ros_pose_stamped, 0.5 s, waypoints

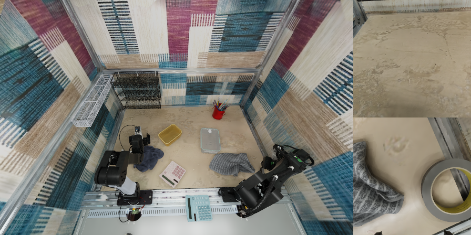R 129 -475 130, 30 -16 -94, -43 -90 2, 48. L 386 321 86, 89 17 -41, 13 -98 -11, 95. Camera -113 56 901, 63 -1 -78, -2 -100 -1
right_pose: {position: {x: 0.1287, y: -0.4755, z: 0.1297}, orientation: {x: 0.961, y: -0.217, z: 0.166, w: 0.048}}
right_gripper: {position: 0.0482}
left_pose: {position: {x: 0.3864, y: 0.3215, z: 0.0857}, orientation: {x: -0.841, y: -0.026, z: -0.534, w: 0.084}}
left_gripper: {position: 0.0954}

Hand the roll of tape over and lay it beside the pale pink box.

right_pose: {position: {x: 0.1003, y: -0.4935, z: 0.1214}, orientation: {x: 0.951, y: -0.237, z: 0.195, w: 0.044}}
right_gripper: {position: 0.0481}
